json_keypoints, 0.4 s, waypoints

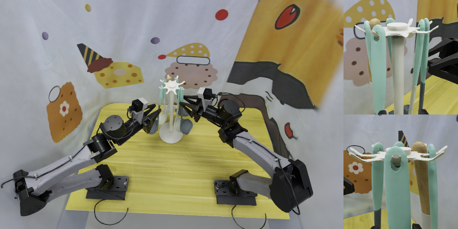R 273 -40 348, 39 91 11, 92 -40 -1, 31. L 225 73 351, 73 -69 0, -69 -73 0, 30. Camera -165 0 926, 54 1 -84, 4 -100 1
{"right": {"points": [225.2, -149.8, 334.1, 249.0, -30.2, 347.9, 296.1, -50.5, 347.3]}, "left": {"points": [137.4, 154.9, 351.1, 207.5, 54.4, 350.7, 241.9, 90.7, 350.7]}}

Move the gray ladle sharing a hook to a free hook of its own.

{"right": {"points": [227.5, -147.4, 332.7, 250.4, -27.8, 348.2, 298.1, -48.2, 348.6]}, "left": {"points": [137.4, 154.8, 351.4, 207.5, 54.3, 350.9, 242.0, 90.9, 350.9]}}
